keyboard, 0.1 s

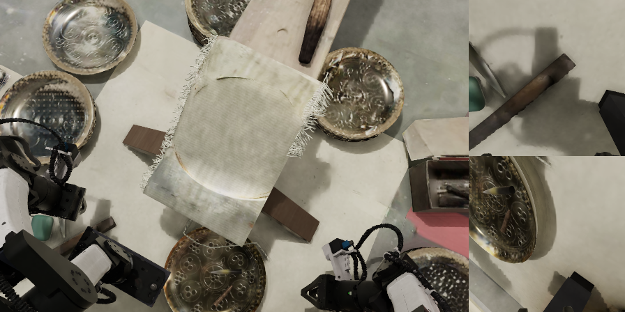R 165 904 -104, -61 79 -6, 78 59 -22, 22. L -358 846 85, 4 100 -8, 98 -6 -21, 64. Camera 1039, 0 98 22, 100 0 0

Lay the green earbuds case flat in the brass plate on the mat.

L> a9 f5 s1 i1
